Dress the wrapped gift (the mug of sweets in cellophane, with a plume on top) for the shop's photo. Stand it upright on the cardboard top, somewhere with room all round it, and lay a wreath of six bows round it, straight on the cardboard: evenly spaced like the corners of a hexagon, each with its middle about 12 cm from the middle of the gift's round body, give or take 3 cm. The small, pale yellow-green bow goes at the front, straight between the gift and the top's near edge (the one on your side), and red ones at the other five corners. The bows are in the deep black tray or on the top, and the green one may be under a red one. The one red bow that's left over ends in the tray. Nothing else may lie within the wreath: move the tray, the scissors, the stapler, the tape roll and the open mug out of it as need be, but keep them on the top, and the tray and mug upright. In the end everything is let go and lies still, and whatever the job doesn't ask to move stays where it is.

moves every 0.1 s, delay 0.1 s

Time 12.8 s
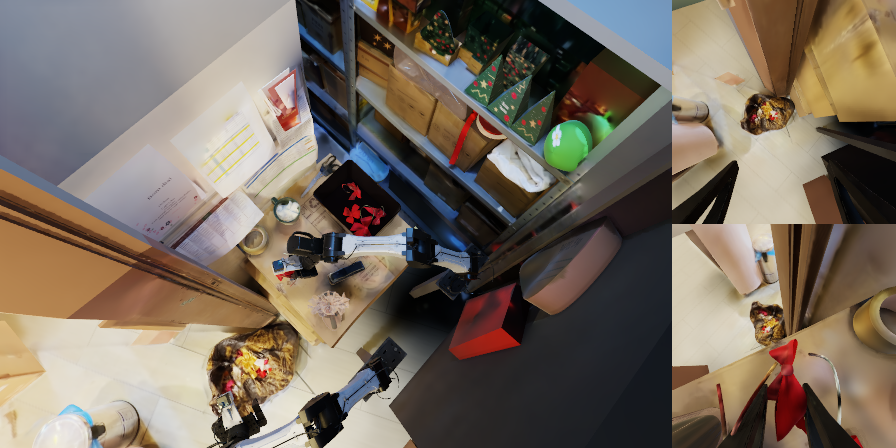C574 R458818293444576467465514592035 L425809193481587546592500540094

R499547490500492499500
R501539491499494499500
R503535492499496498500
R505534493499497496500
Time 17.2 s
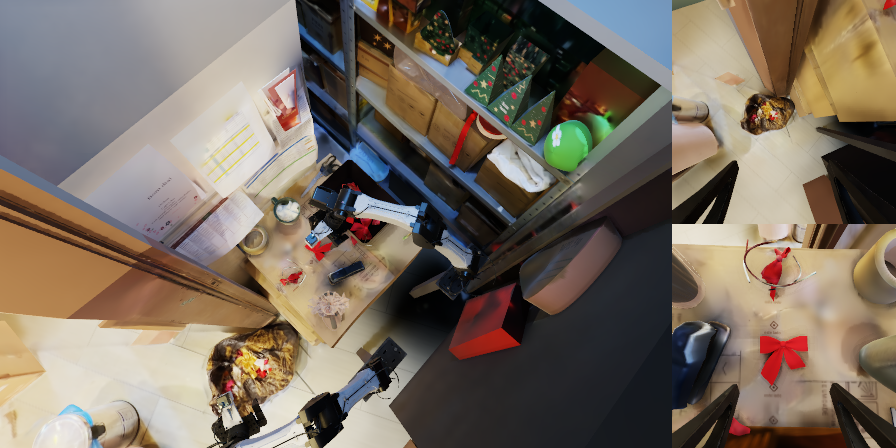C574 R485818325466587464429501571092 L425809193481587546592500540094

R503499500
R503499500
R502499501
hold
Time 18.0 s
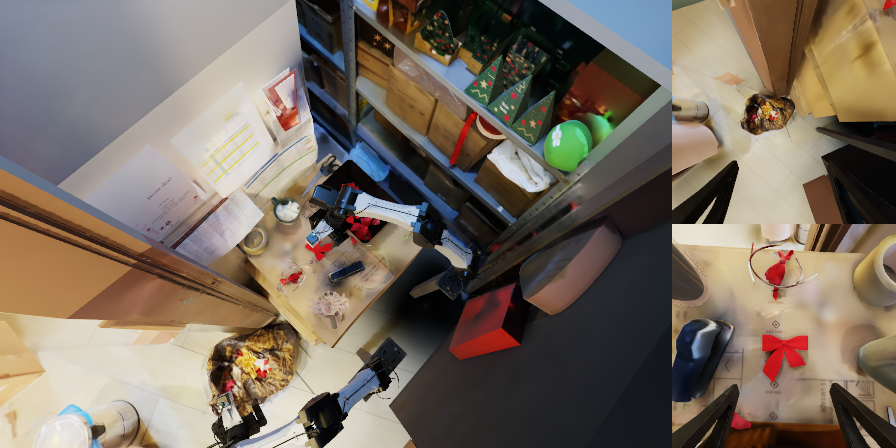C574 R486817325466587463428501569092 L425809193481587546592500540094

R500502499
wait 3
R494502496
R489504493499500501500
R483521488498500502500
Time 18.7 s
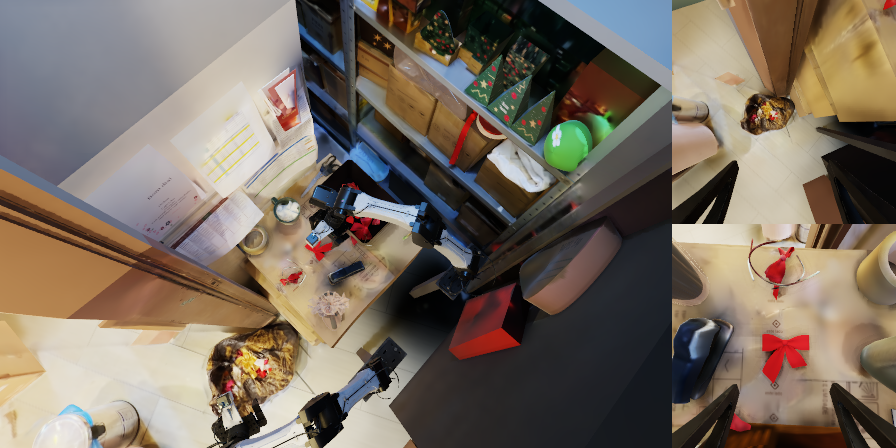C574 R485818325467587463428502569092 L425809193481587546592500540094

R480537483497500502500
R481544480
R484546482
R487536488
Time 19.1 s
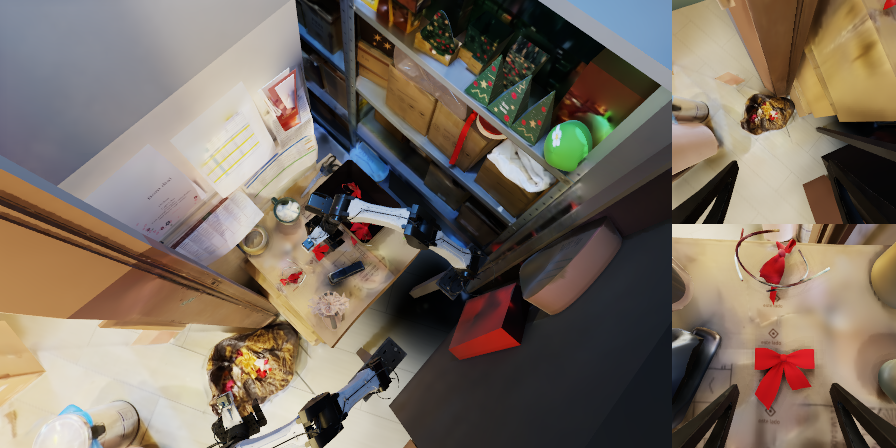C574 R481827321467586461427504569092 L425809193481587546592500540094

R488526492
R491515495501502503495
R494509496500501502495
R497506496500501501495
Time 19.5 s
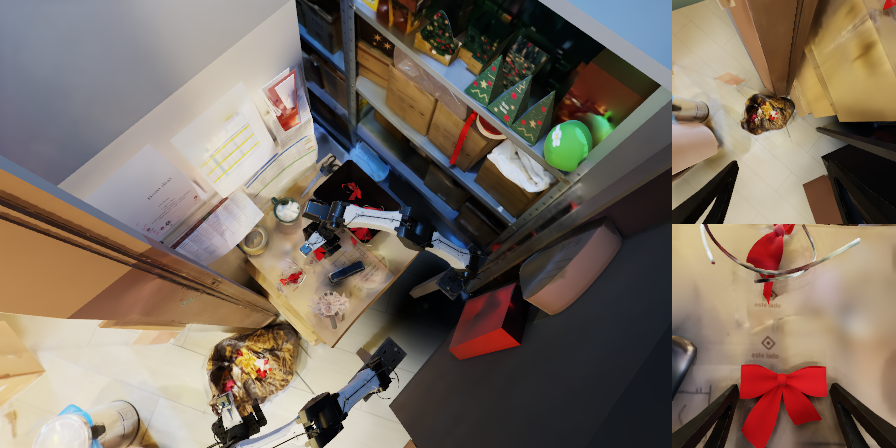C574 R479835319466585461428503569091 L425809193481587546592500540094

R497503497500501500494
R498503497500501500495
R499503496500501500494
R499503496500500500494
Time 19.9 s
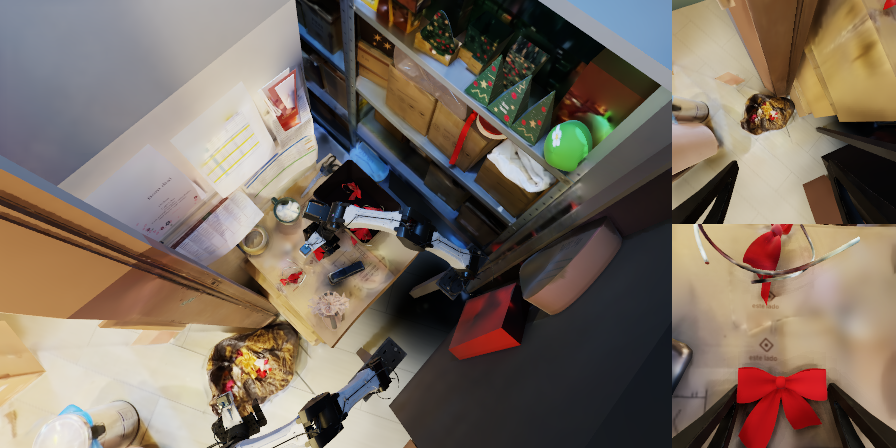C574 R478835319465585461428502569086 L425809193481587546592500540094

R500503497500500499494
R500501499500500499494
R501501501500500499494
R501501501500500499494
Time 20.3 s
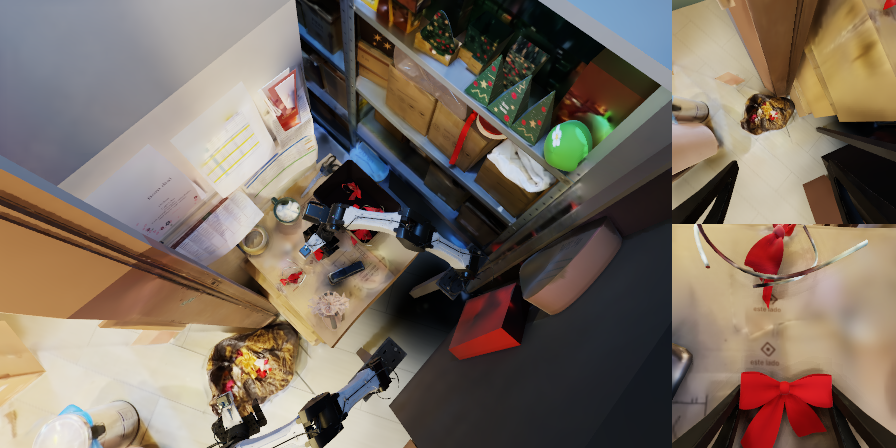C574 R478836318465585461428502569080 L425809193481587546592500540094

R501501501500500500494
R501501501500500499494
R501501501500500499494
R501501501500500500494
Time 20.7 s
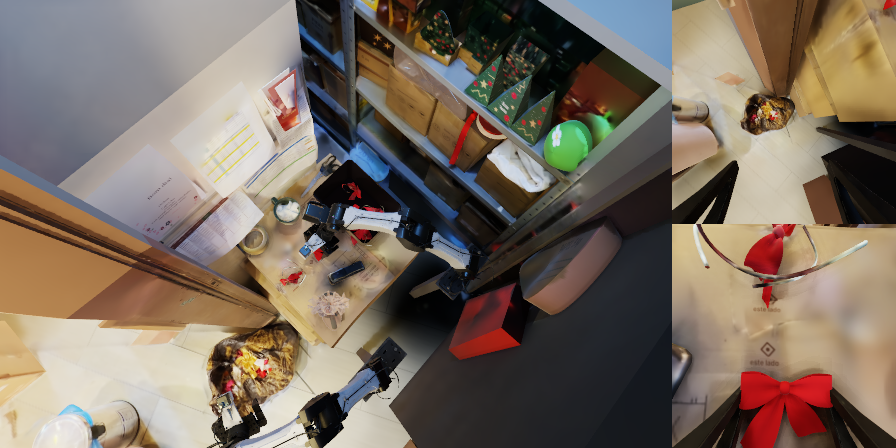C574 R478836318465585461428502569075 L425809193481587546592500540094

R500501501501500500495
R500501501501500500507
R503488502
R504476504
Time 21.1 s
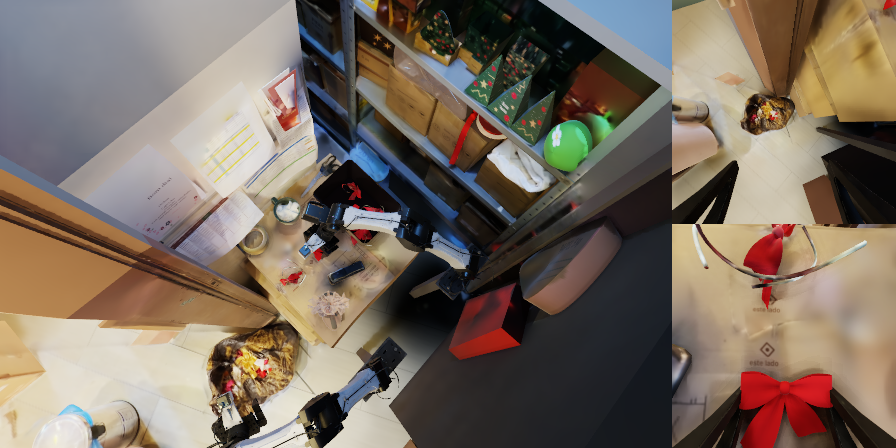C574 R478836318465585461428502569075 L425809193481587546592500540094

R507460509
R509446513
R509451514501500503500
R509457513501500504500
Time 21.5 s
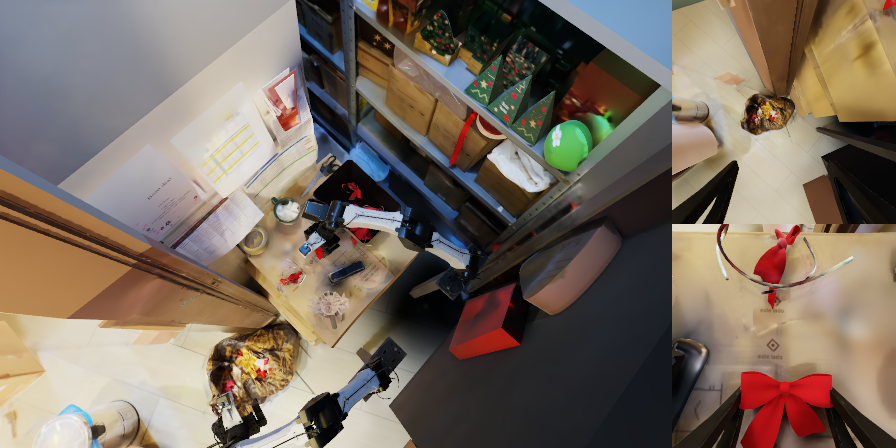C574 R480831319468586460428506569075 L425809193481587546592500540094

R506465509502499504500
R502470504502499505500
R499472502502498506500
R497472502502499506500
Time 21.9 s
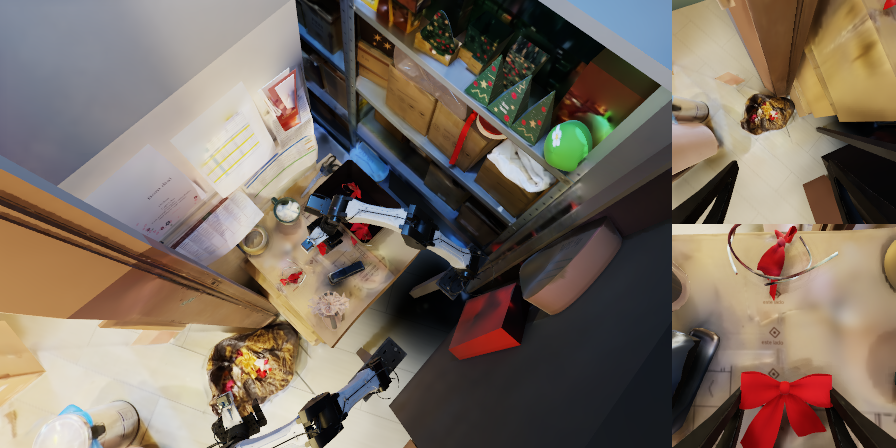C574 R482828322469586460429507570075 L425809193481587546592500540094

R497472502502499506500
R496472502502499507500
R496474502502499507500
R496480502501499505500
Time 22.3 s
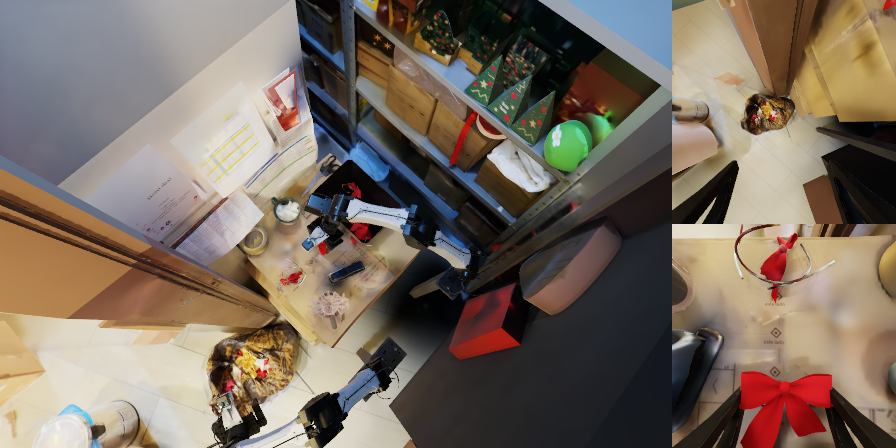C574 R482825322468586460428505570075 L425809193481587546592500540094

R498492501
R500502501
R502508500
R502508500
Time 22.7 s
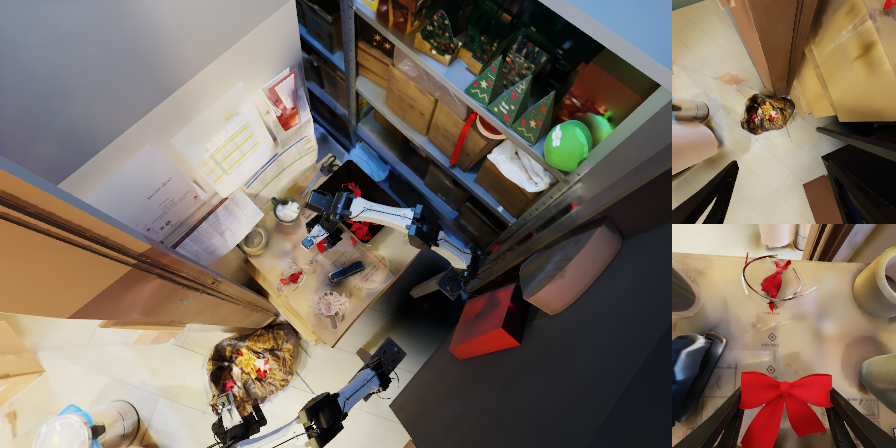C574 R481819322464585462428501569075 L425809193481587546592500540094

R501508499
R501508499
R501507499
R501507499
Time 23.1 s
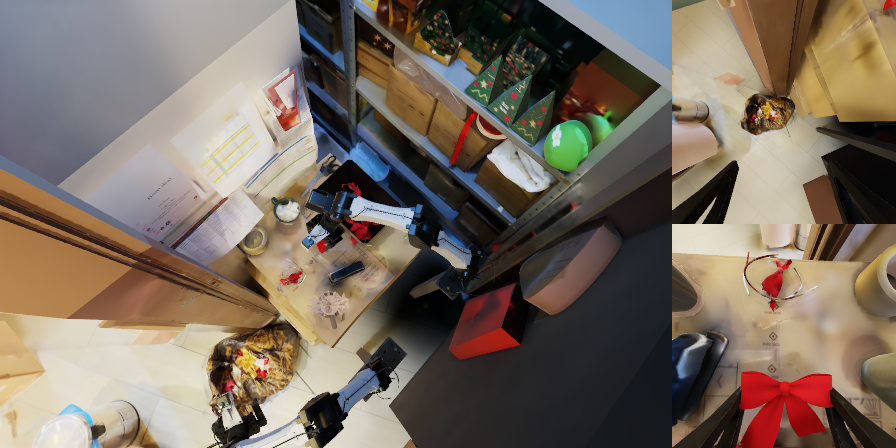C574 R481819322464585461428501569075 L425809193481587546592500540094

R501507499
R501507500
R501506500
R500504500
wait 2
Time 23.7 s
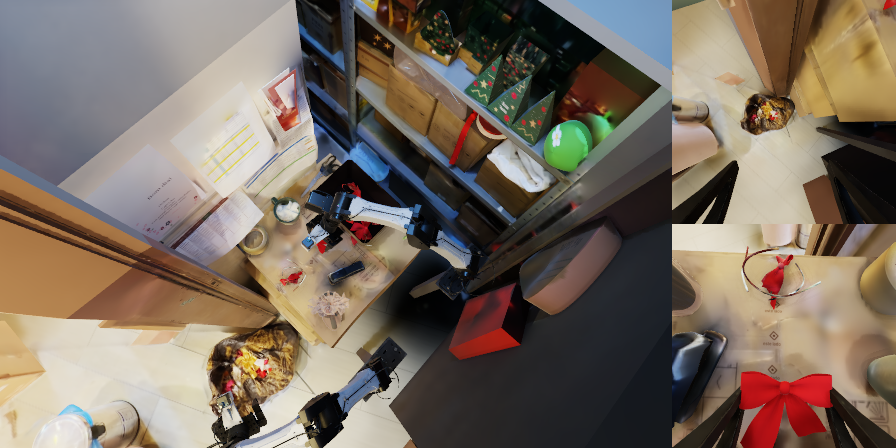C574 R481821322466585461428503569075 L425809193481587546592500540094

hold
R496495500501506501500
R493491500501511501500
R480497499501527500500
R466498501502540501500
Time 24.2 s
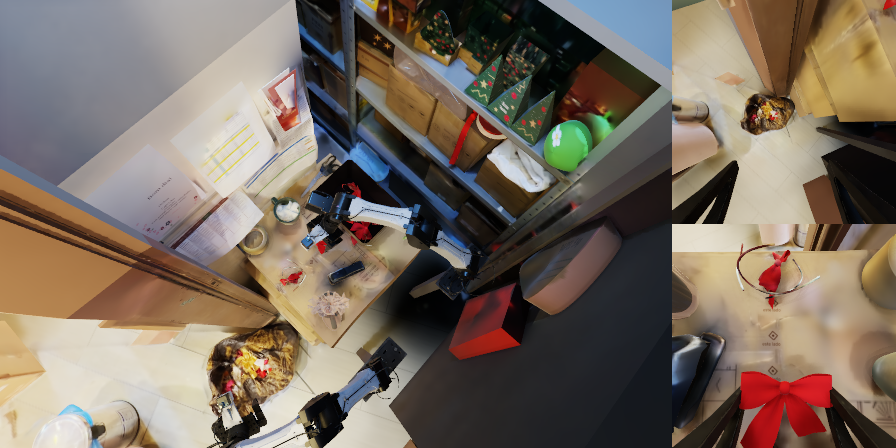C574 R481823322465585461432506573075 L425809193481587546592500540094

R450494500504553503500
R439487502505560505500
R439490507505563507500
R444499513504564506500
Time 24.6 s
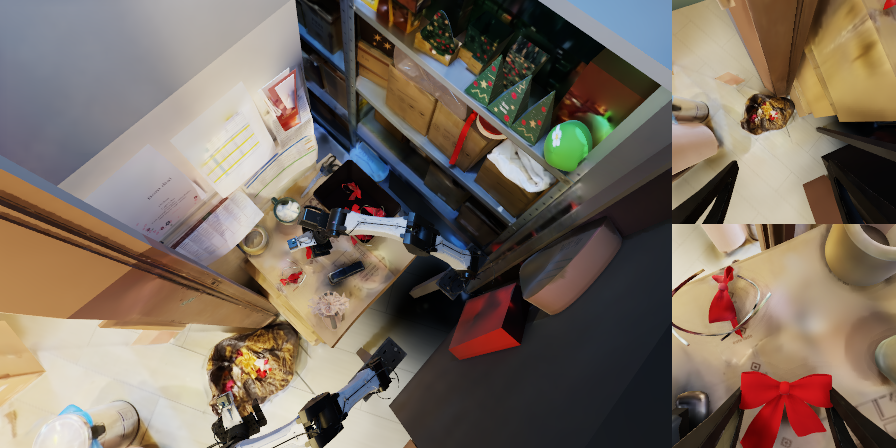C574 R470826319456588481469505595075 L425809193481587546592500540094

R464516517503552504500
R481525517503540503500
R493521516503526503500
R493513513504517504500
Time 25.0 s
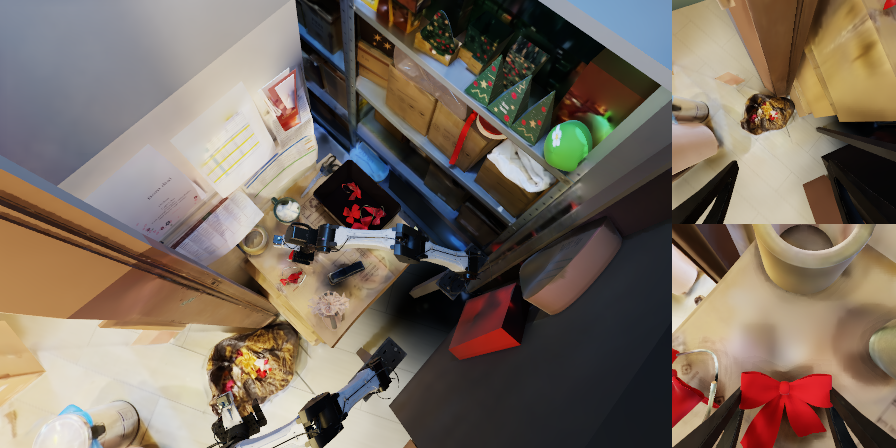C574 R461833319453588503513503599075 L425809193481587546592500540094

R491504510504510505500
R491500507504507505500
R493499505504505504514
R494500505504504504507
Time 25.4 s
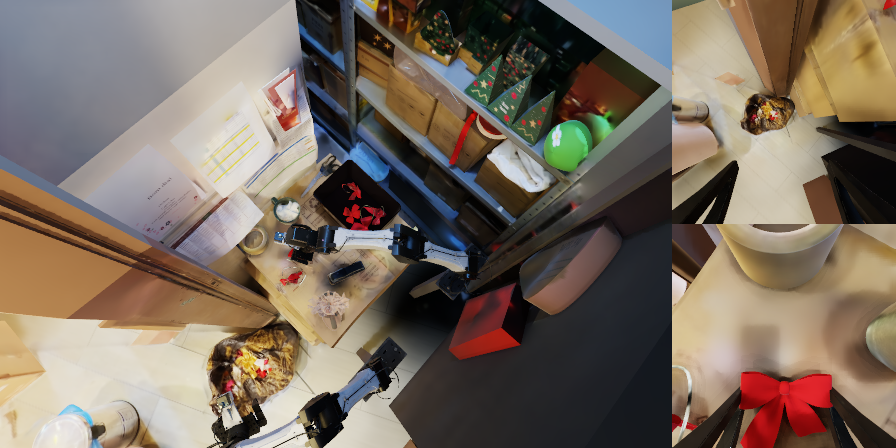C574 R460835321453588507521503598077 L425809193481587546592500540094

R494499504504503503516
R495499504504503503511
R495497504504503503508
R495498504504503503500
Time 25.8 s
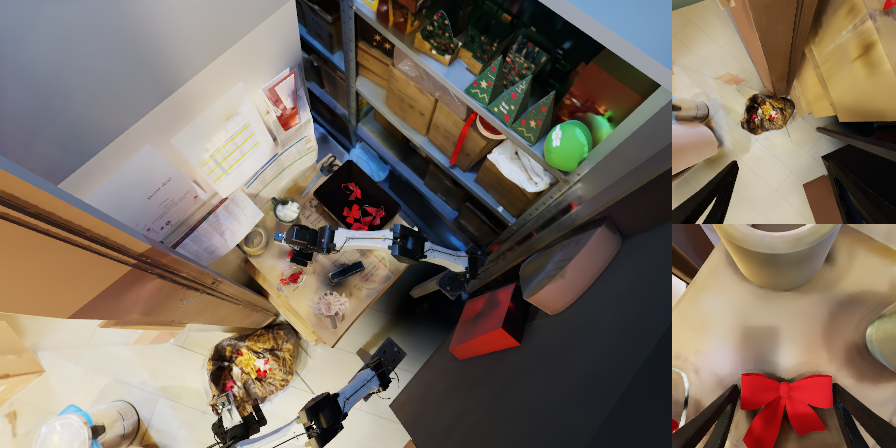C574 R460836322452587508522503598092 L425809193481587546592500540094

R496497502503502502500
R497497501502501502500
R498498500
R498498500
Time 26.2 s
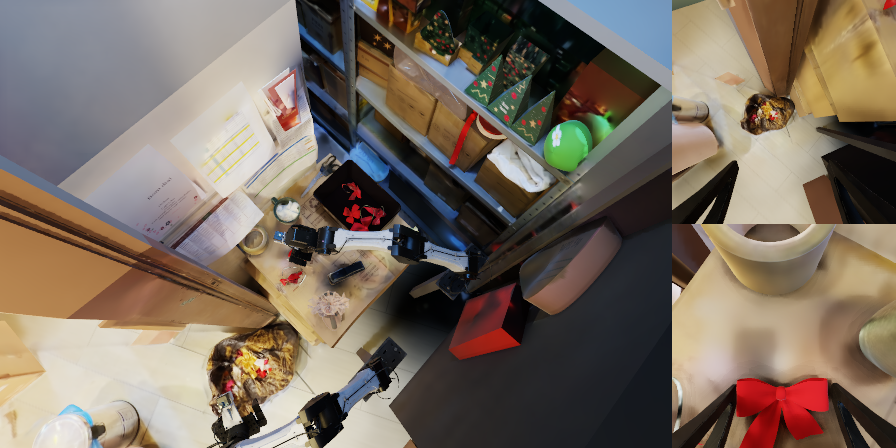C574 R459836323451586512524501597092 L425809193481587546592500540094

hold
R500498499
hold
R500498499
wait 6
R504480499
R508462497
R519443495
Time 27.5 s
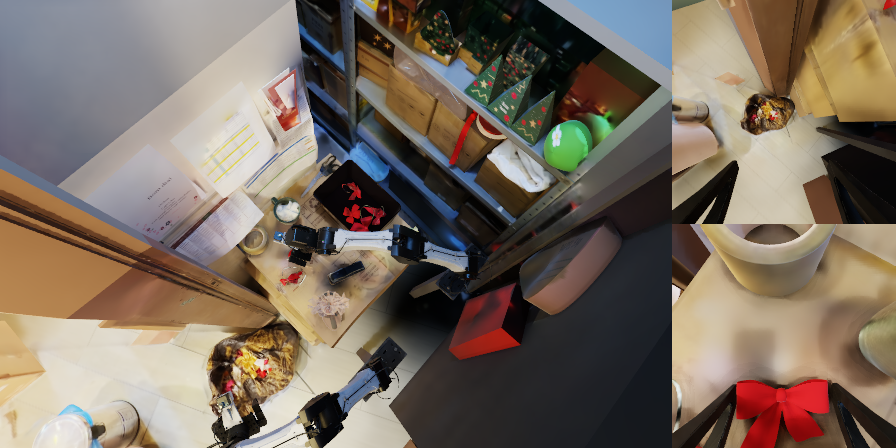C574 R459836323451586512524500597092 L425809193481587546592500540094

R526426493500498501500
R542423485501490498474
R556434479501482494474
R571461470502475489484
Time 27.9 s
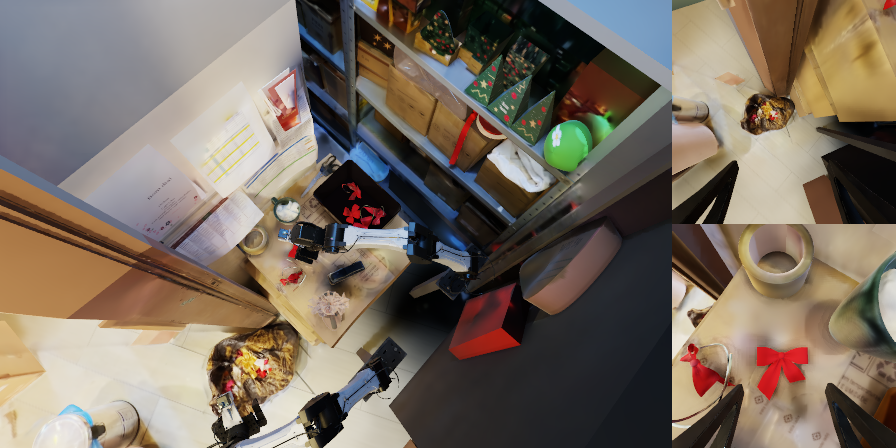C574 R467817320451587511521499598076 L425809193481587546592500540094

R577483464501471487500
R579498461501469487500
R576502460500468490500
R565502465499470493500
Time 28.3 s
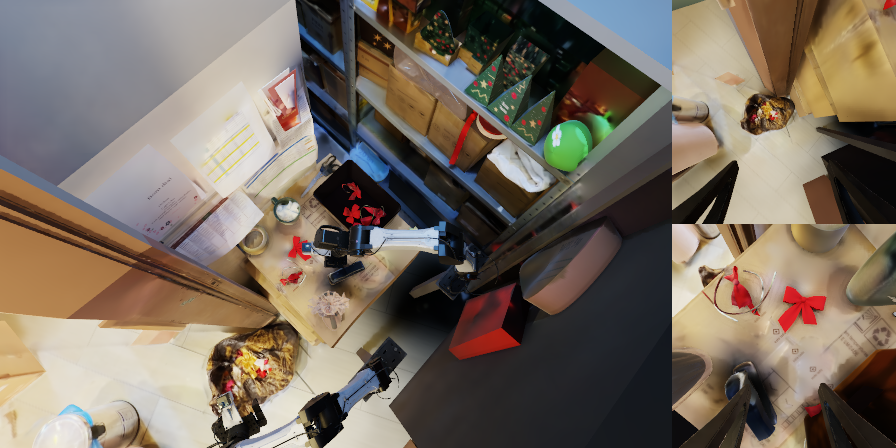C574 R492812310462593501495497600069 L425809193481587546592500540094

R554502470498473496500
R535504478498478498500
R524509484498482499500
R510505490498487501500
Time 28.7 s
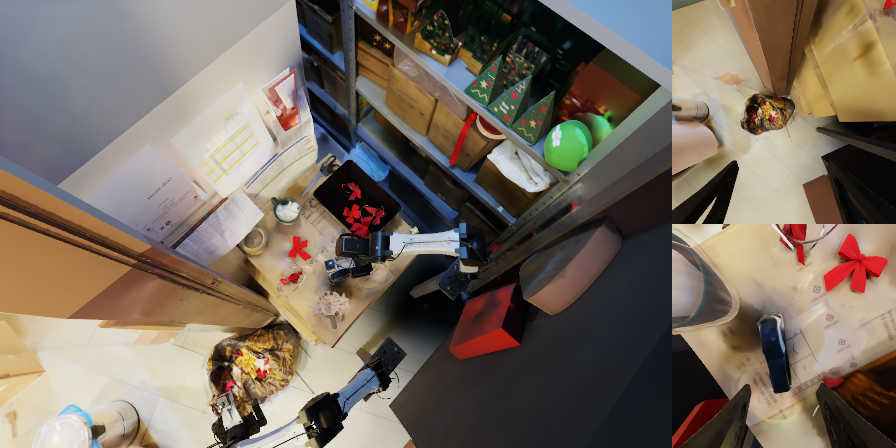C574 R509815302470595491472500596069 L425809193481587546592500540094

R504500493498492502500
R500493495498495503500
R499492496498496503500
R501493497499497502500
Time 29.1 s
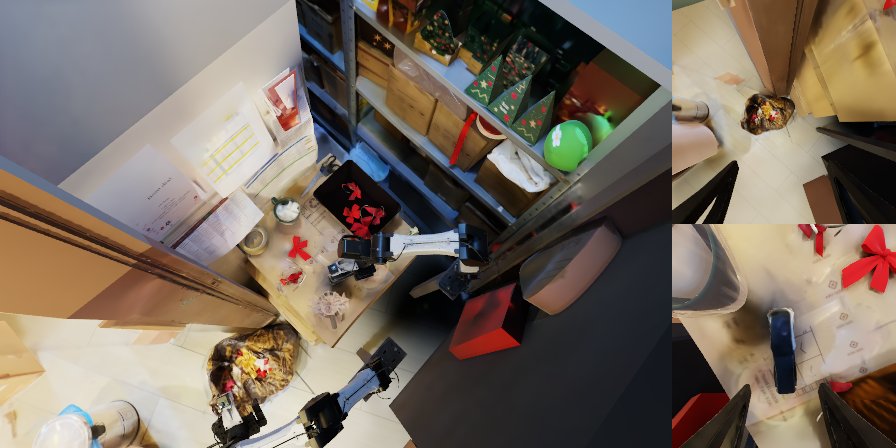C574 R511817300472595489466501594069 L425809193481587546592500540094

R501493497499497502500
R501494498
R501496498
hold
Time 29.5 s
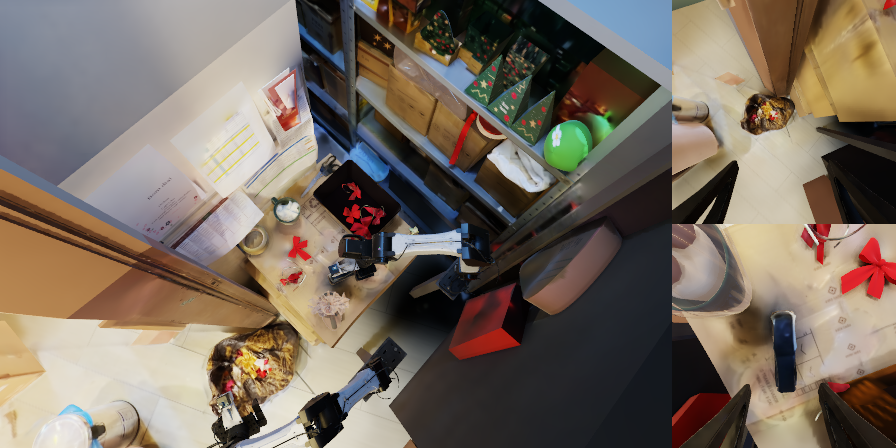C574 R511815300470595488464501593069 L425809193481587546592500540094

R502502500
R502502500
hold
hold
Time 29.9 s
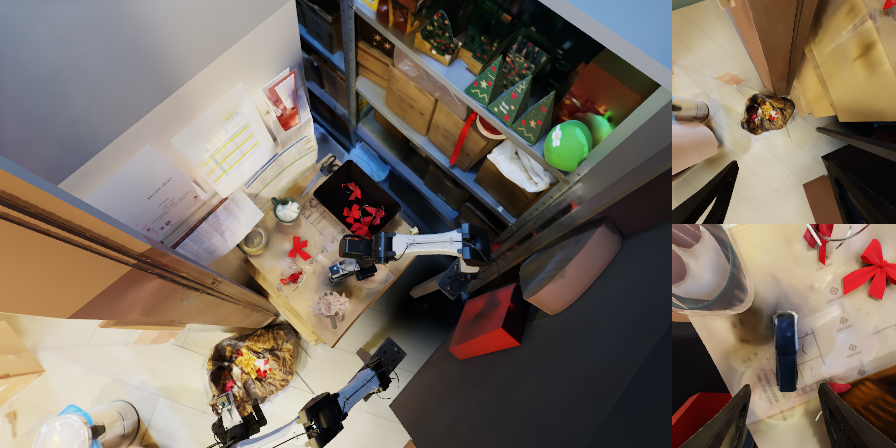C574 R511815299470595487463501593069 L425809193481587546592500540094

hold
R499506502
R498512503
R495528502
R491541500
R487547499
